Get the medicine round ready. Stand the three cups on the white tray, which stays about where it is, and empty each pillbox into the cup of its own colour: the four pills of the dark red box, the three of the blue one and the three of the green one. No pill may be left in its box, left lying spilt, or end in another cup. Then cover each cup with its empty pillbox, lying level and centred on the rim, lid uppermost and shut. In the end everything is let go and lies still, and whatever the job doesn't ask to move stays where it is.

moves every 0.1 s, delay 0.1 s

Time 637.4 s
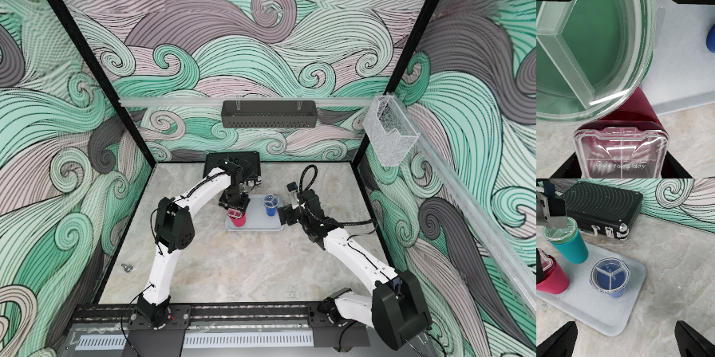C550 R524684371468560573591498541089 L467702371501600496596498472067

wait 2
L502501501
L502501501
L503501501
L504501501
L504501501
L505501501
L505501501
L505501501
L505501501
L505501501
L504501502
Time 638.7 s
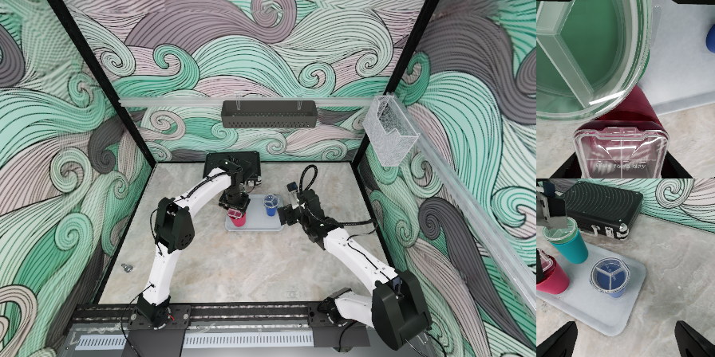C550 R524684371468560573591498541089 L468702371500600497596499472067

L502502502
L500502501
L499502499
L499502499
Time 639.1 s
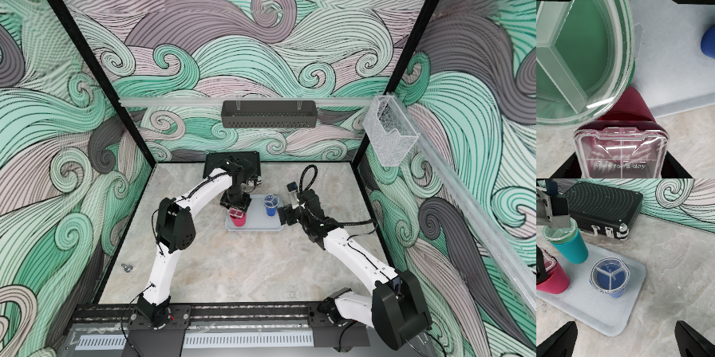C550 R524684371468560573591498541089 L469702372500600498596499472067

L499502499
L498502498
L498502498
L498502498
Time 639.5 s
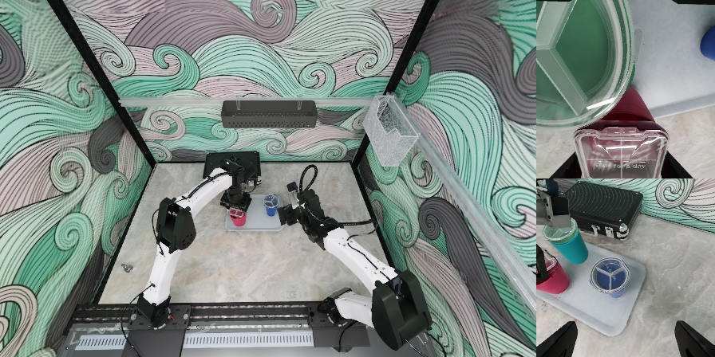C550 R524684371468560573591498541089 L469702372501600498596499472067

L498502498
L498502498
L499501497499500500526
L499501497499500500526
L499501498499500500518
L498498500
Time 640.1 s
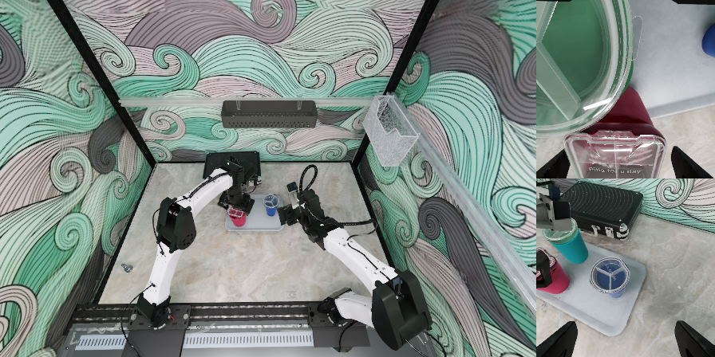C550 R524684371468560573591498541089 L469703371501600496596498472092

L498495501
L499496501
L499493501
L499491501
L500485502502500499500
L500479502503501499500
L501471503507501498500
